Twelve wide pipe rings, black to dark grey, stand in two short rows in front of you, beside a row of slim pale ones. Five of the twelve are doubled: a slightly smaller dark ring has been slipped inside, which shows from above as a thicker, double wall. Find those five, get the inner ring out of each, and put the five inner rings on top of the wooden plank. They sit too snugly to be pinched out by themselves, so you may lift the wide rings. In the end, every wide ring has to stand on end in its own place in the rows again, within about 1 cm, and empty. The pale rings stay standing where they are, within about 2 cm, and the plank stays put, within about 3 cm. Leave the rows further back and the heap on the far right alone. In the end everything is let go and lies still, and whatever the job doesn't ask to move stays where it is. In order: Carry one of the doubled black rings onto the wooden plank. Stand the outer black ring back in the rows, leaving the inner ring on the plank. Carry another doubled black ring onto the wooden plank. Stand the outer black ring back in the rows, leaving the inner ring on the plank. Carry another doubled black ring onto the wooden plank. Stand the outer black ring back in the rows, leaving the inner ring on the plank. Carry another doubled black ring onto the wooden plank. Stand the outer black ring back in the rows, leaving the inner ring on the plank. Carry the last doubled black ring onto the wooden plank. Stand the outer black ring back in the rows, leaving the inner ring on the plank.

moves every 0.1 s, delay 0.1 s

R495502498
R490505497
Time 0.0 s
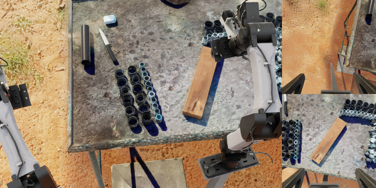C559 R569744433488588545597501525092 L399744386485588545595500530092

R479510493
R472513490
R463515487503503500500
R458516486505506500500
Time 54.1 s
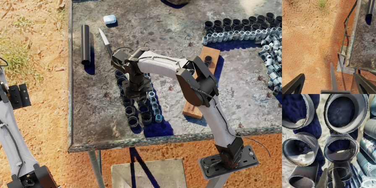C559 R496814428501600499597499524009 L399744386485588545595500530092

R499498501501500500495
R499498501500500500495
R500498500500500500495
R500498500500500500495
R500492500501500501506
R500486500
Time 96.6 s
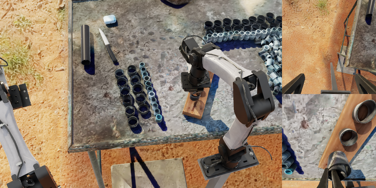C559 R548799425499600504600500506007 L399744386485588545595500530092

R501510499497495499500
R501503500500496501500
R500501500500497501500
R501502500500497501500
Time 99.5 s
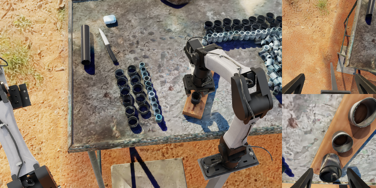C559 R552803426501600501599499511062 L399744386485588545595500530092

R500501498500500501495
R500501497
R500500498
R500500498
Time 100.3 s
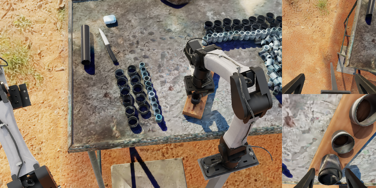C559 R553804425501600500599499511055 L399744386485588545595500530092

R499498500
hold
R499498500
R499498500500500500494
R499498500500500500494
R500498500500500500488
R500498500500500500488
R500498500500500500488
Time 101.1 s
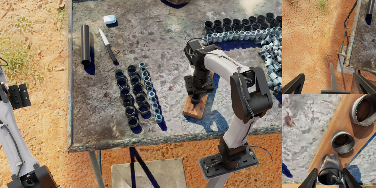C559 R553804425501600500599499511043 L399744386485588545595500530092

R500499500500500500488
R500499500500500500488
R500499500500500500488
R500499500500500500494
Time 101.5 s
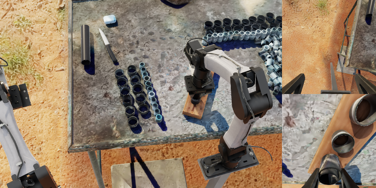C559 R553804425501600500599499511038 L399744386485588545595500530092

R500499500500500500494
R500493500502500501494
R500486499504500501504
R500476499508500503500
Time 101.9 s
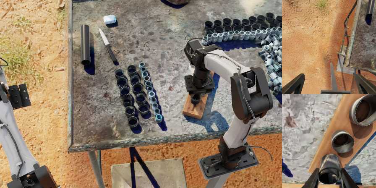C559 R553803426500600501599499511039 L399744386485588545595500530092

R501469497510500504500
R501465497512500505500
R501465497512500505500
R484478491507499504500
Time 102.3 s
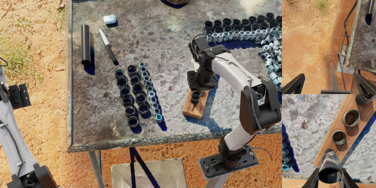C559 R552794426496599513599503511039 L399744386485588545595500530092

R467490486502497503500
R447503480497496502500
R438508479494498502500
R435513481493501501500
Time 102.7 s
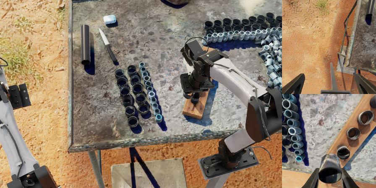C559 R541788420489598519598507520039 L399744386485588545595500530092

R434516482492502500500
R434518482494503499500
R433519483495503499500
R440521486495503499500
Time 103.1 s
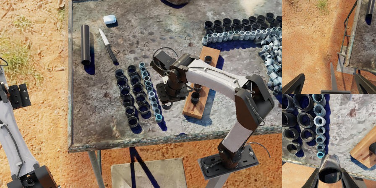C559 R521793411490599509596507526039 L399744386485588545595500530092

R445522489496504499500
R462523496497505498500
R474523499498505497500
R486518502499504498500
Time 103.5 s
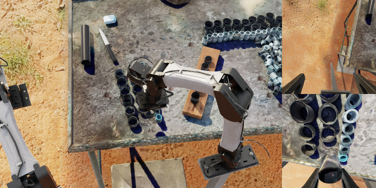C559 R507799407493600504596506527039 L399744386485588545595500530092

R490512503500504499500
R491507504
R491507503
R491507503
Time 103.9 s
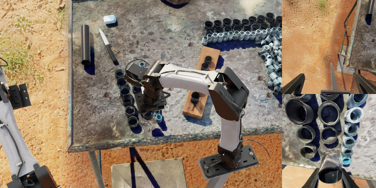C559 R506801406495600503597505525038 L399744386485588545595500530092

R491507503
R493506503
R495504503
R498501502
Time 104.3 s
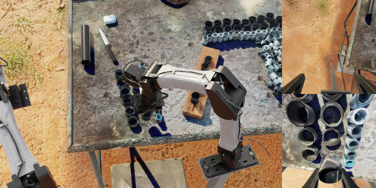C559 R504802407494600503597505524038 L399744386485588545595500530092

hold
hold
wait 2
R502504500500499498506
R502508500499499497500
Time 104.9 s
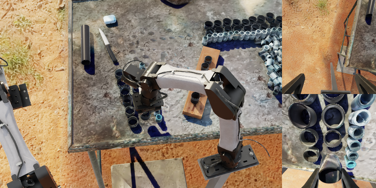C559 R503802407494600503597505523038 L399744386485588545595500530092

R503513500499500496500
R503517500498500495500
R503516500498500496500
R503516499498500496500
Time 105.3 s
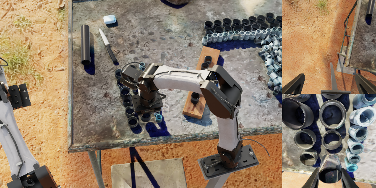C559 R503806407497600501597502523039 L399744386485588545595500530092

R502512500499500497500
R503510499
R503506499
R503504499
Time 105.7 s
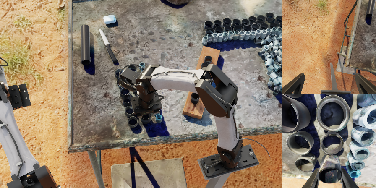C559 R503809407499600500597501523039 L399744386485588545595500530092

R504504499
R505504499
R505504498
R505504498
R505504498
R505504498
R504504498
R503503498
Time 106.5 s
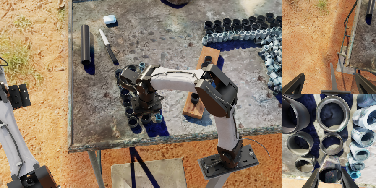C559 R504810407500600500597500523039 L399744386485588545595500530092

R502501499
hold
hold
hold
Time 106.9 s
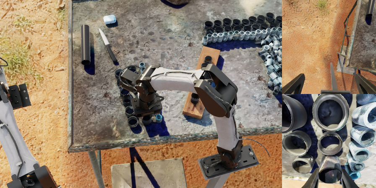C559 R504810407500600500597500523039 L399744386485588545595500530092

R500499500500500500514
R500499500500500500512
R500499500500500500507
hold
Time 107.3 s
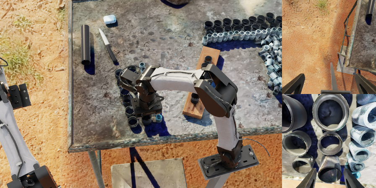C559 R504810407500600500597500523050 L399744386485588545595500530092

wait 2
R499494501501500501500
R498488502502500503500
R496477502504499506500
R494466503505500510500
R499452507510500513500
R504443510514500516500
R517437513518500514511
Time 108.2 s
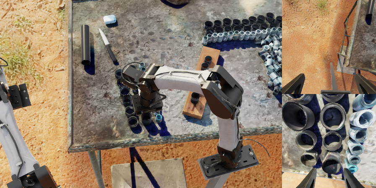C559 R503803408493600505597505523050 L399744386485588545595500530092

R526436516521500511511
R532437521521500505522
R539439522519500498516
R539447520515500493519
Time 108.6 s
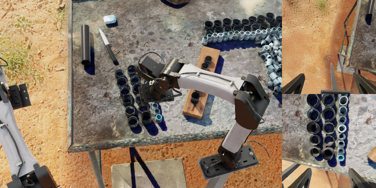C559 R510784411482595524597512523072 L399744386485588545595500530092

R535449518513499492512
R529456514511499494512
R525462510510498495506
R518472506507498497500
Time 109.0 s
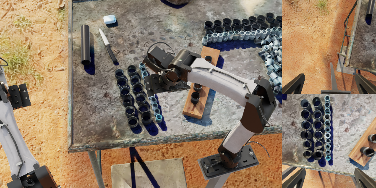C559 R518773416490593534598503522090 L399744386485588545595500530092

R512478505506498499500
R508482504505498501500
R505483504504499502500
R504483504504499502500
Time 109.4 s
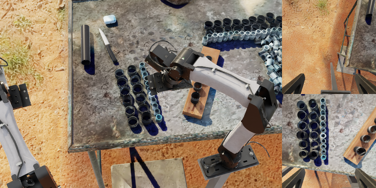C559 R521772417493593536597499522091 L399744386485588545595500530092

R504483504504499502500
R503484503504499502500
R502489502503499502500
R501495501
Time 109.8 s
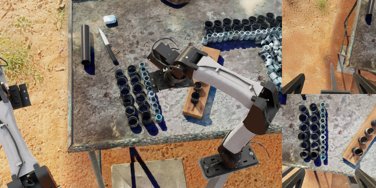C559 R522768418491592538597500523091 L399744386485588545595500530092

hold
R499502501
R498501501
R498501501
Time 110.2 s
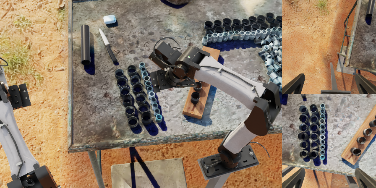C559 R523767417491592539597499524091 L399744386485588545595500530092

R498501501
R498502500
R499502500
R499502500
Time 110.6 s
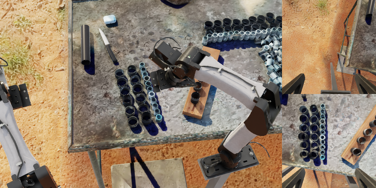C559 R523767417491592539597500524091 L399744386485588545595500530092

R499502500
R499502500
R499502500
R499502500
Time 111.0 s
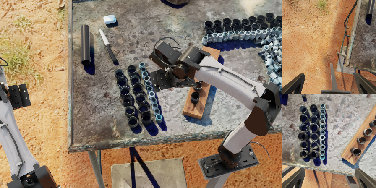C559 R523767417491592539597500524091 L399744386485588545595500530092

R499502500
R499502500
hold
hold
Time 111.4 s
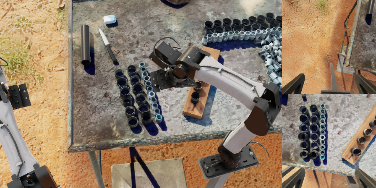C559 R523767417491592539597500524091 L399744386485588545595500530092

done
